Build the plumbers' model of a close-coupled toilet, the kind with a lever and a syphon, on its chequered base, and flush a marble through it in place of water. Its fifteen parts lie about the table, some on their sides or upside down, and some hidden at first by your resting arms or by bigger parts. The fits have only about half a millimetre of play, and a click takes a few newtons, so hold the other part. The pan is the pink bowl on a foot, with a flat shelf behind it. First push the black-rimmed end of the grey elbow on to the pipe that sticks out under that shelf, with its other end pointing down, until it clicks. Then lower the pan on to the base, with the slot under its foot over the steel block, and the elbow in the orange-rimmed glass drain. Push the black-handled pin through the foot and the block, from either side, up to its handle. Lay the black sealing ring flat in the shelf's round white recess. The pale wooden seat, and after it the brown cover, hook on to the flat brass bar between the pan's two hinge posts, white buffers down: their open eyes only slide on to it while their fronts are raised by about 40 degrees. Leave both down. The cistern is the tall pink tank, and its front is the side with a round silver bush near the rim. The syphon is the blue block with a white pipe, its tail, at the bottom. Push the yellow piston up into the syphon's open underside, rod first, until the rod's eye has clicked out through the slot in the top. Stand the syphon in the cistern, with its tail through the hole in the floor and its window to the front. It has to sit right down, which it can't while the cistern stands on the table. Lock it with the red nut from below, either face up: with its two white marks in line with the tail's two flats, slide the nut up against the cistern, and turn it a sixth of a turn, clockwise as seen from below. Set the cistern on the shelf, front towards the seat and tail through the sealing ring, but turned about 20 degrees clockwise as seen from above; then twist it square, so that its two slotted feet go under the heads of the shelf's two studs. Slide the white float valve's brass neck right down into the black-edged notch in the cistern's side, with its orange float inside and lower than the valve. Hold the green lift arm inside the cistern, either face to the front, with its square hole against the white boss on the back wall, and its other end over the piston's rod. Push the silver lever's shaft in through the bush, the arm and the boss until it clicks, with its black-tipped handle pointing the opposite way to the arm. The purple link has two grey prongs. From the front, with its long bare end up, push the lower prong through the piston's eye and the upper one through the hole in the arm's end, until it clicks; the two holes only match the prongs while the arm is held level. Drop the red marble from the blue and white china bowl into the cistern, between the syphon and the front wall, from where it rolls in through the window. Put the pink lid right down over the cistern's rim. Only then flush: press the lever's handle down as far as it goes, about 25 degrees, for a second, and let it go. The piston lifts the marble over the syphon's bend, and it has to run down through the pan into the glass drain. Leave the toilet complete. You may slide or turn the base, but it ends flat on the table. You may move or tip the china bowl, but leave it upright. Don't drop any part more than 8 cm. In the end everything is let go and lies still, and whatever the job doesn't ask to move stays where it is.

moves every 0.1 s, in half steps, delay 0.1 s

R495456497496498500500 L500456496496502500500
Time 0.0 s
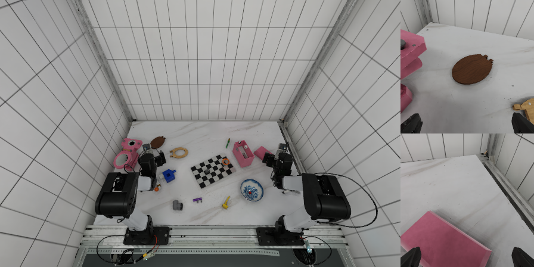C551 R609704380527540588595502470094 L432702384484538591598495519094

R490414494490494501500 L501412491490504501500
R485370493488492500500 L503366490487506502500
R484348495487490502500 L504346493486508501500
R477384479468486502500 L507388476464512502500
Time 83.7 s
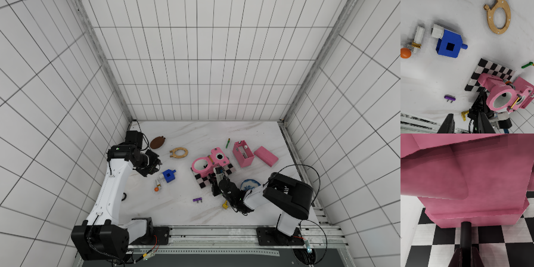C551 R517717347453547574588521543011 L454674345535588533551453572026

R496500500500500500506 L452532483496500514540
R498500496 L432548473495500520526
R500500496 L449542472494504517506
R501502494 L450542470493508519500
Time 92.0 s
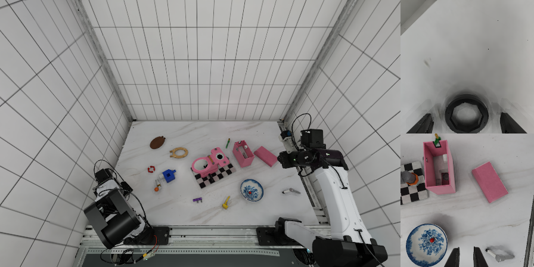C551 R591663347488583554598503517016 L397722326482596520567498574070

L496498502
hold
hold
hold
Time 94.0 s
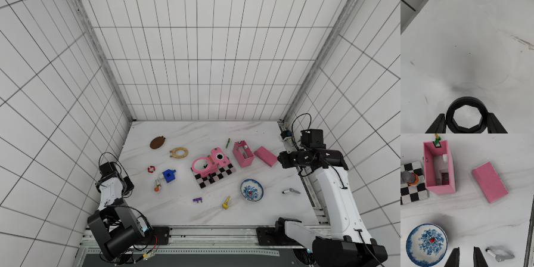C551 R591663347488583554598503517016 L405713332483596524577497564043

L554468507497508498490
L557462513500508500490
L570452523502514501490
L548458517503508502490
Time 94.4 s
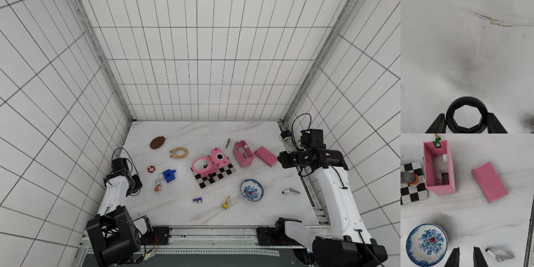C551 R591663347488583554598503517016 L416711334488597523584497554043

L547460514502506501490
L552460515501508503490
L570454523502514501490
L550460518503506502490
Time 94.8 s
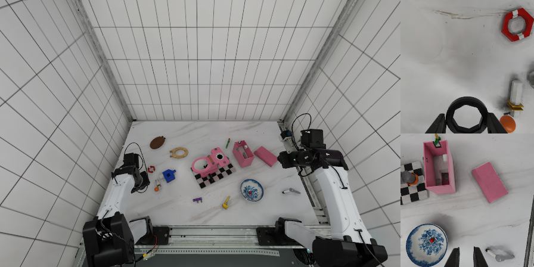C551 R591663347488583554598503517016 L427706337491597524590497544043

L546462516502504501490
L552464515499508502490
L567458521501514503490
L548466517502508501490
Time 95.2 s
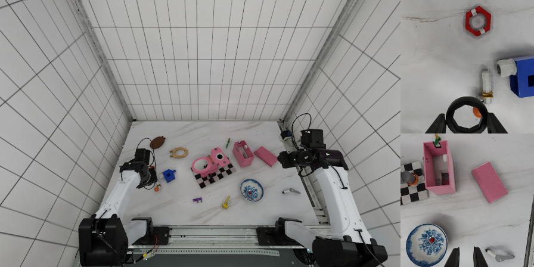C551 R591663347488583554598503517016 L437702340493596526594497534043

L546466516502506501490
L551466516499508502490
L569458525501514503490
L550464518502508501490
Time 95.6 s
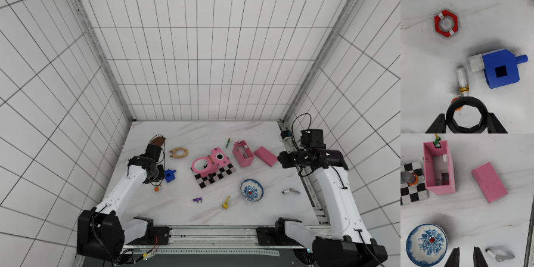C551 R591663347488583554598503517016 L448698344496596526597497524043

L546466516502508501490
L551466516501510503490
L567458524501516503490
L551466519502510501490
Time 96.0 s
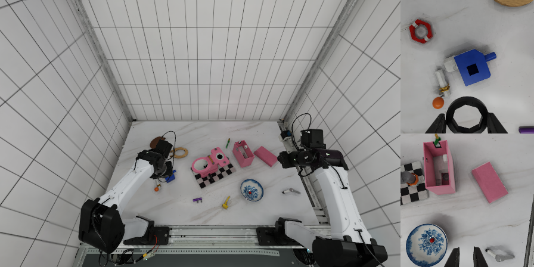C551 R591663347488583554598503517016 L458694347499596527599497513043

L545466518501508503490
L551466516501512503490
L567458524501516503490
L550466518502512501490
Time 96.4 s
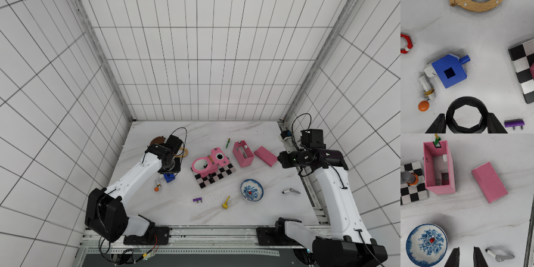C551 R591663347488583554598503517016 L468690351502596527600497503043

L548466517501512503490
L552466515498514503490
L568460522499520502490
L552468515501516503490
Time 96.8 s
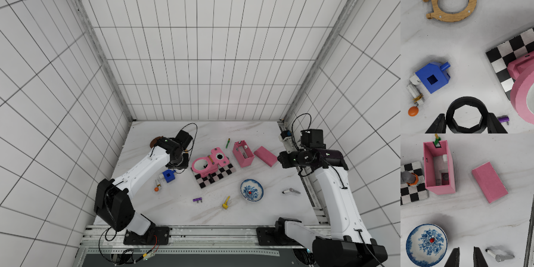C551 R591663347488583554598503517016 L479686354504596527600497494043

L549470511499516502490
L554468511498518503490
L572462520499524502490
L555470514499518502490
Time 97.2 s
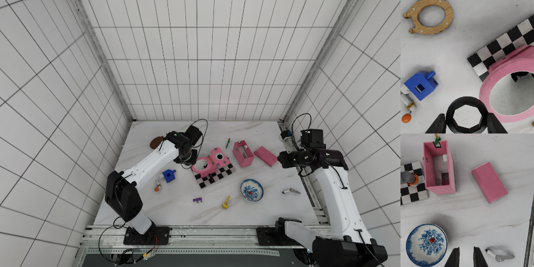C551 R591663347488583554598503517016 L489682358507596527599497484043

L550472509498520503490
L553470509496522502490
L572464515496526502490
L556474508496520502490
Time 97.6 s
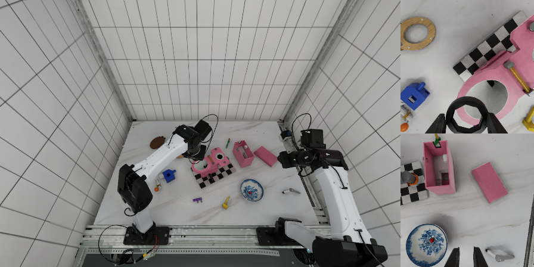C551 R591663347488583554598503517016 L499677362509596527596498474043

L554480504496520502490
L554482504493522503490
L572474513496526502490
L556482508496522502490
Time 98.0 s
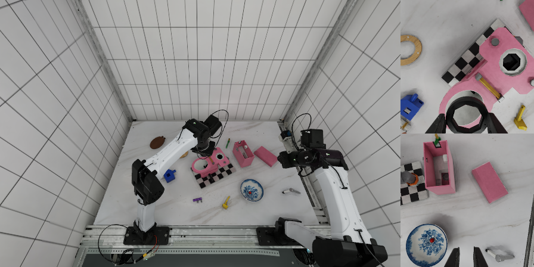C551 R591663347488583554598503517016 L510673366512596526593498464043

L551508500493522503490
L548526498491522507490
L562532509493524503490
L552526506496520502490
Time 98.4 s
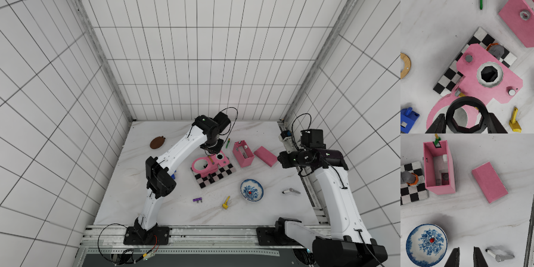C551 R591663347488583554598503517016 L520674369515596525589498454043

L539532500496518502490
L529526499497514501490
L530524504498512499490
L534528506498512499490
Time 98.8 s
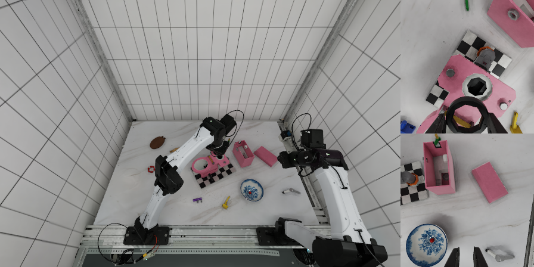C551 R591663347488583554598503517016 L526680369515596522585499447043

L532526505499510497490
L524520503499506497490
L518512501500504496490
L510518499
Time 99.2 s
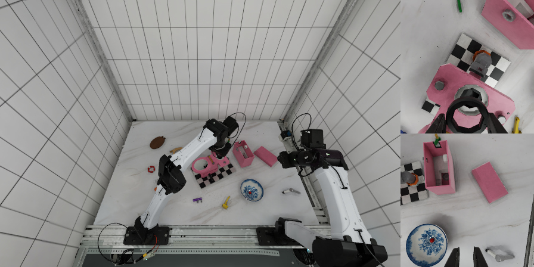C551 R591663347488583554598503517016 L529684371516597521583499444043

L508522498
L507516497
L510502499503502495490
L508494498503502495490
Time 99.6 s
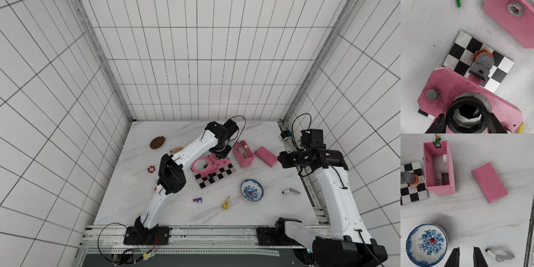C551 R591663347488583554598503517016 L530690370514597519582499443043

L507482497504502493490
L504476498504500493490
L503476499504500493490
L503476499503500495490
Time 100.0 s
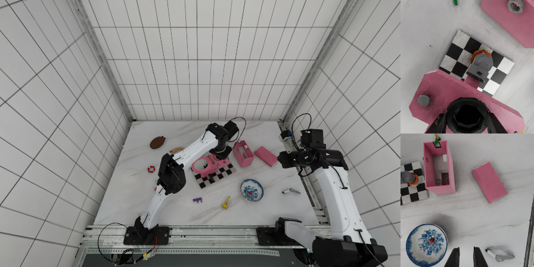C551 R591663347488583554598503517016 L530691370514597519582499443043

L503476499503500495490
L503476499503500495490
L502476501503500495490
L502478501
L502484501
L502490501
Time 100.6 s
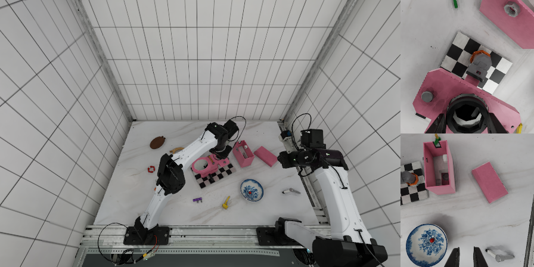C551 R591663347488583554598503517016 L530689370516597520582498443043

hold
hold
L498504499
L498506499
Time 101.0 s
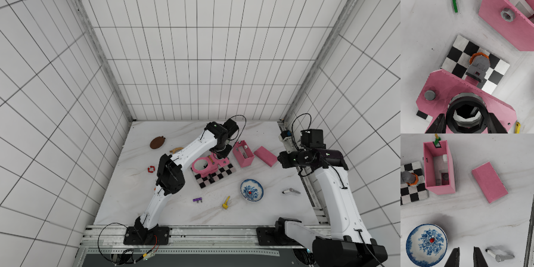C551 R591663347488583554598503517016 L531687370517596521582498443043

L498506499
L498506499
L498506499
L498506499
L498506499
L499506497
L499504497
L498504499
L498504499
L498504499
L500504500
L498508499498498503490
L498512496495496504490
L497512498495496504490
L500512500
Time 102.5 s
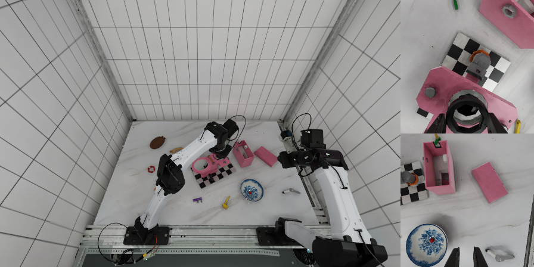C551 R591663347488583554598503517016 L530687370516597520582498443043

L503516502
L503520502
L503522502
L503524502
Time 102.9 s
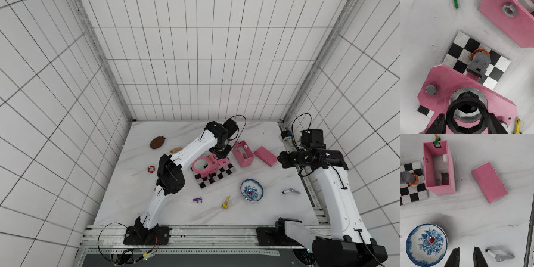C551 R591663347488583554598503517016 L530687370516597519582498443043

L503524502
L503526502
L503528502
L503526502
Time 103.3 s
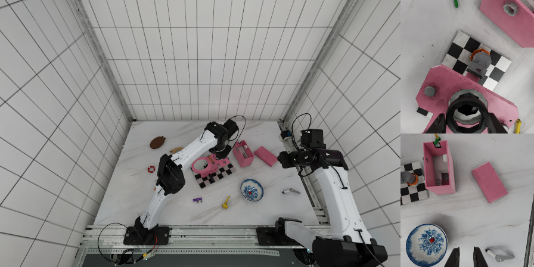C551 R591663347488583554598503517016 L530688370515597519582498443043

L503522502
L503518502
L503516502
L503516502
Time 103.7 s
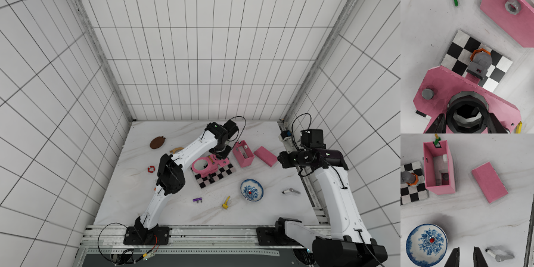C551 R591663347488583554598503517016 L530689370515597519582498443043

L502516501
L502516501
L502512501
L502506501
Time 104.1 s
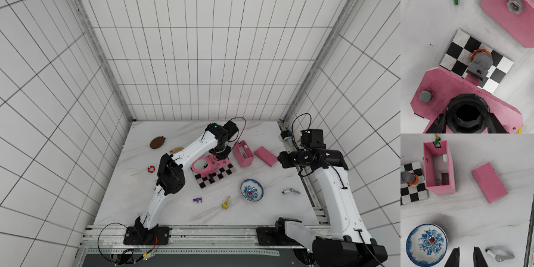C551 R591663347488583554598503517016 L530690370515597519583498444043

L500506500
L500504500
L500504500
hold
hold
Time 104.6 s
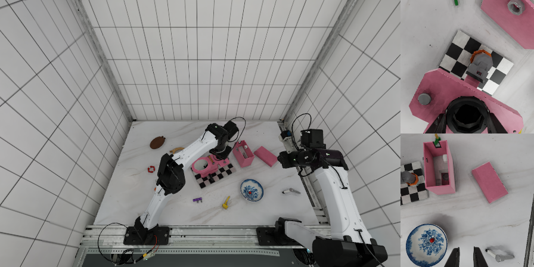C551 R591663347488583554598503517016 L530691370515597519583498444043

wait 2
L500500500500500500514
L500500500500500500506
L500500500500500500505
hold
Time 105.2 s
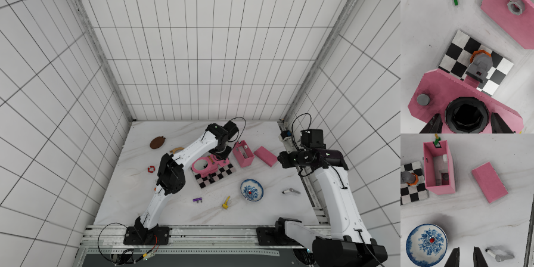C551 R591663347488583554598503517016 L530691370515597519583498444050

L498480496
L495460492
L495442490
L493430489
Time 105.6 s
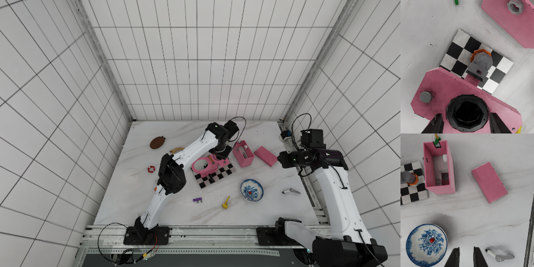C551 R591663347488583554598503517016 L530689370515597519583498444048

L490450485
L489476484
L487500483494500506500
L493500489
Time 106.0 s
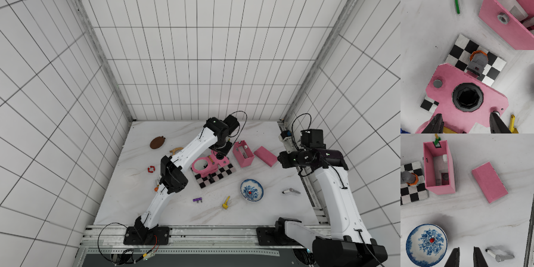C551 R591663347488583554598503517016 L530681370516597520583498444048

L499496495
L500496496
L500496496
L503494499
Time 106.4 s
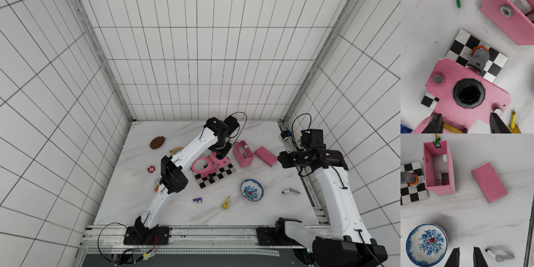C551 R591663347488583554598503517016 L529682369514597518583498444048

L503494499
L502494501
L502494501
L502494501
L500496500
hold
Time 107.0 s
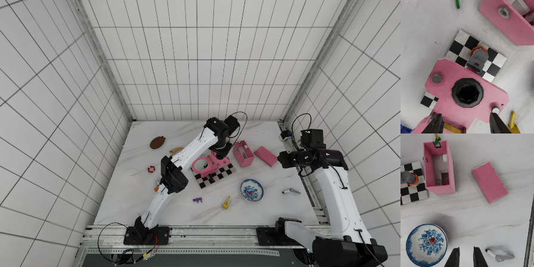C551 R591663347488583554598503517016 L529681369515597519583498444048

hold
L470496491499506502540
L443492482497512505540
L418480474499518506528
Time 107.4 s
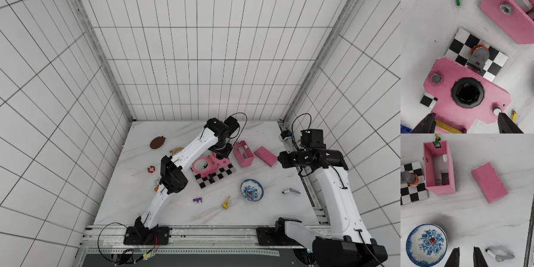C551 R591663347488583554598503517016 L528684367512598516582499443076

L438456491507516497507
L434448493509518493500
L433456488507522497500
L419472475501526503500
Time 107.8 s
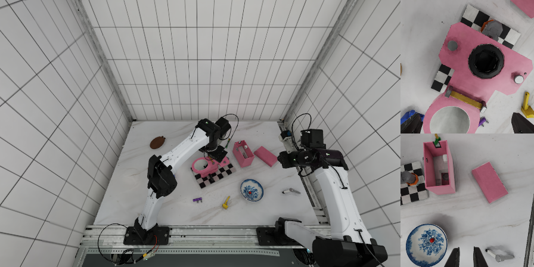C551 R591663347488583554598503517016 L517681363511599513579500438093

L439476485502522501500
L438474484502524501500
L432474478502524501500
L414476469500526504500
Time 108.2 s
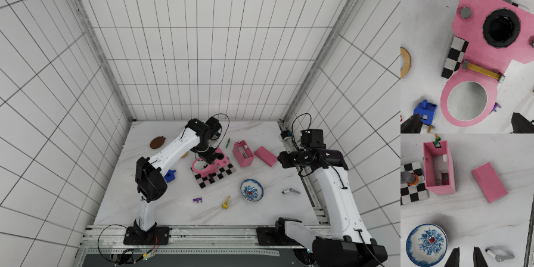C551 R591663347488583554598503517016 L507679359510599510573500431093

L433474476502522501500
L431476482501526503500
L424486483497530505500
L406496481494532510500
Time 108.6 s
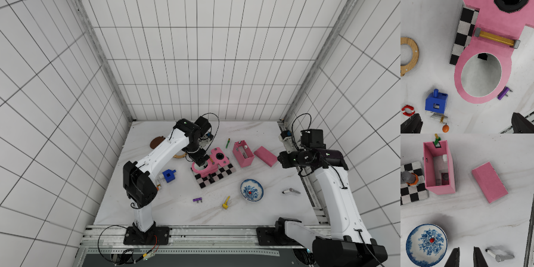C551 R591663347488583554598503517016 L497677356509599510566501425093

L427494482496526507500
L439506501496528507500
L445520521496534507500
L436536536493534508500
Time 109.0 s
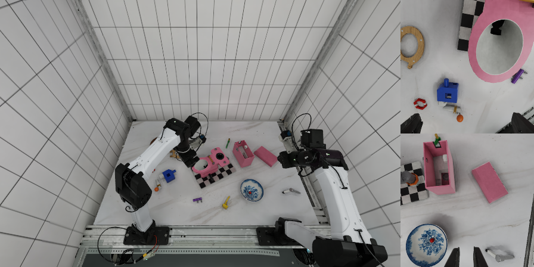C551 R591663347488583554598503517016 L486677355506600506557502418093

L446550551492534509500
L466562561492534509500
L478566568493532508500
L487542553498526503500
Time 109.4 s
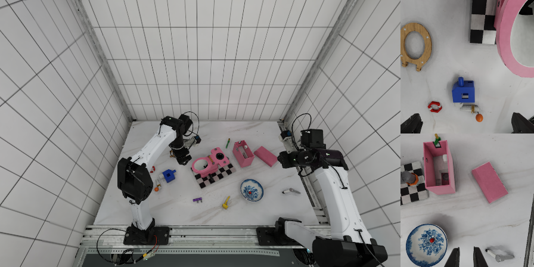C551 R591663347488583554598503517016 L478685362502600500546499411093

L485530561502522504500
L483530564502522504500
L478542575501524505500
L476538556499520506500
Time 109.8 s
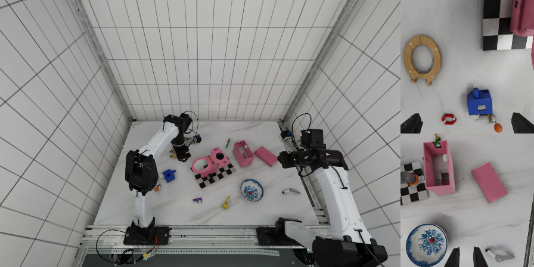C551 R591663347488583554598503517016 L478692371501600500537499407093

L474540555498520508500
L476538560499522506500
L476540567499522506500
L475538550496518507500
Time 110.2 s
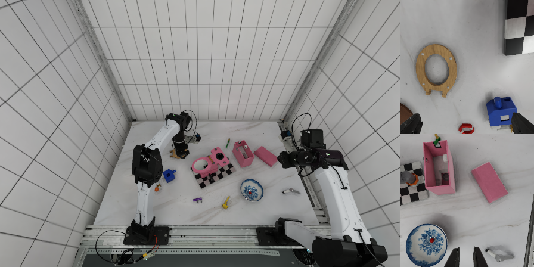C551 R591663347488583554598503517016 L476699381499600499530499404093

L474536540496516507500
L478526533496516507500
L479522532497514505500
L477524526494512506500
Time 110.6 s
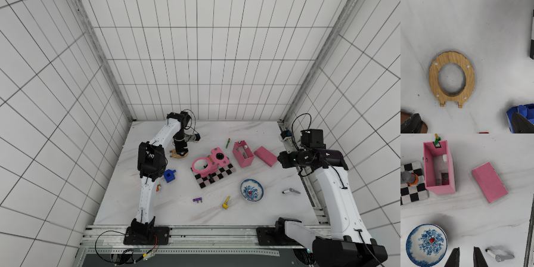C551 R591663347488583554598503517016 L474704388497600499523500403093

L476522516491510507500
L477520512492510505500
L478516510494508506500
L477516507494508506500
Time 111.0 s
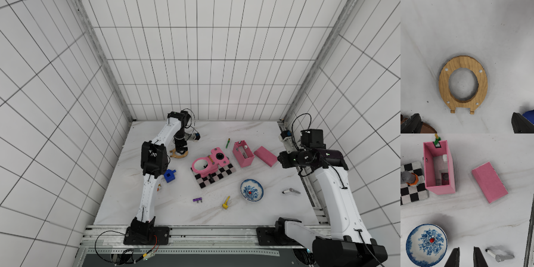C551 R591663347488583554598503517016 L474707392496600499519500402093

L478514510494506506500
L479516508492506505500
L479514504492506505500
L480512498492504505500
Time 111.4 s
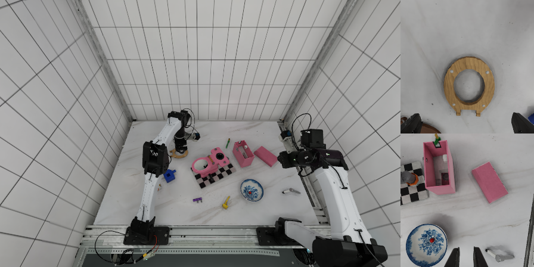C551 R591663347488583554598503517016 L473709395495600499517500401093

L481508493493504503500
L483506494493502503500
L483506494495502504500
L483506494495502504500
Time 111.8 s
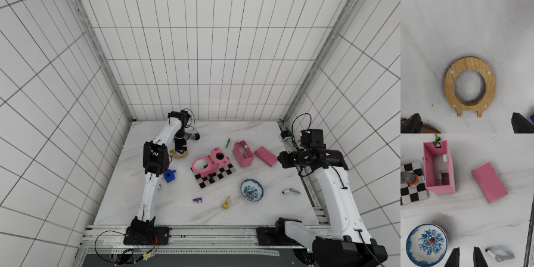C551 R591663347488583554598503517016 L473709395494600498516499401093

L484506495
L489506496
L495506497
L499506497
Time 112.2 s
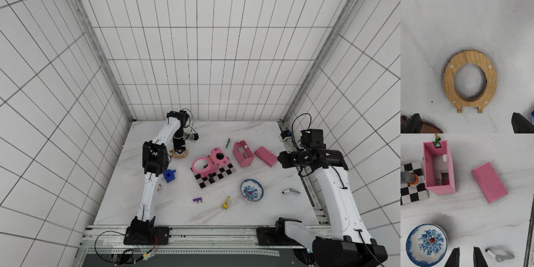C551 R591663347488583554598503517016 L471709394493600497516498401093

hold
hold
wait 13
L500518500
L498536499
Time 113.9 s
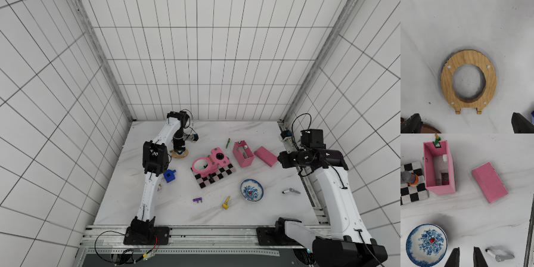C551 R591663347488583554598503517016 L470710394493600496515497401093

L499546497
L499536502
L501518510509500496500
L502510513509500496500
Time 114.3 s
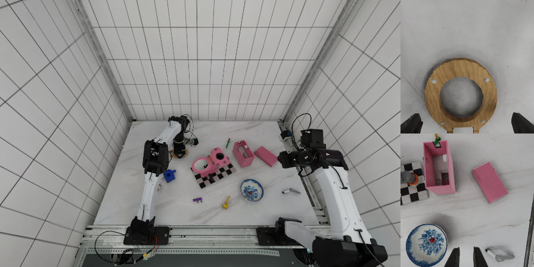C551 R591663347488583554598503517016 L470719392492599492515493401093

L500502512509500496500
L500492512509500496500
L499494506507500497500
L499494506507500497500
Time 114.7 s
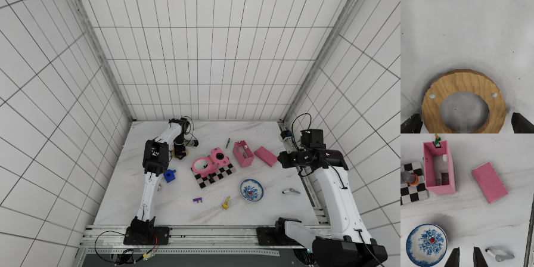C551 R591663347488583554598503517016 L470723393492599494515495401093

L497496505507500497500
L498498503507500497500
L498494503
L498494503
